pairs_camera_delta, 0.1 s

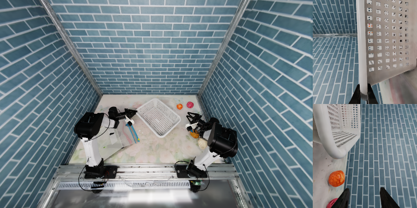R 263 91 779, -70 -53 48, -3 -65 -76, 45. L -181 72 843, 93 -23 29, -7 66 75, 10. Camera 801, 1 -64 -77

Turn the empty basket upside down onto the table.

R: position x=-2 y=+8 z=+2 rotation rx=+0.1 ry=+0.0 rz=-0.1 grip=-1 | L: position x=-10 y=-12 z=+9 rotation rx=+1.5 ry=-2.5 rz=-2.2 grip=-10
